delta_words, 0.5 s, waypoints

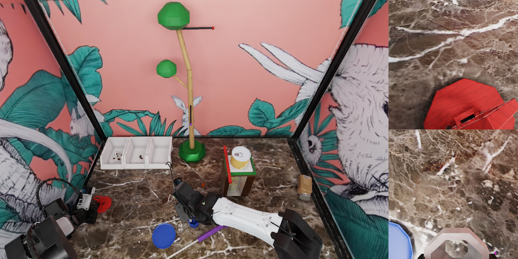R -51 781 334, -33 85 42, 83 5 55, 45. L -449 848 367, 13 67 73, 99 0 -17, 5. Camera 882, -1 71 70, 100 1 0

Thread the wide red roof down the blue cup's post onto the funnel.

R right 1 down 3 near 3 close 45 L right 0 tipaway 0 close 5
